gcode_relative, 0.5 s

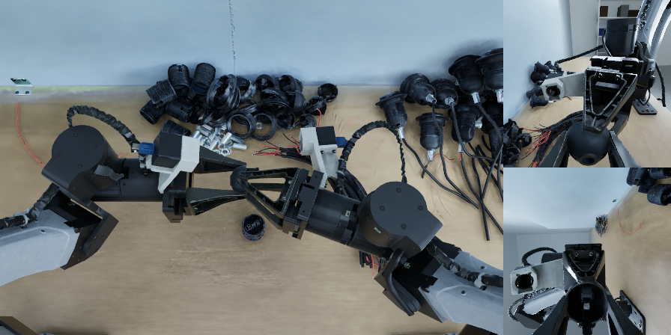R 219 1 186, 37 93 -4, -3 -3 -100, 37. L 226 14 187, 0 -100 -1, -100 0 1, 37. Camera 54 -5 687, 35 0 -93, 0 -100 0

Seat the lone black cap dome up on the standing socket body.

T1 G91 G1 X0.0 Y0.0 Z0.0 A0.0 B0.0 C0.0 S62.4
T2 G91 G1 X0.0 Y0.0 Z0.0 A0.0 B0.0 C0.0 S32.4
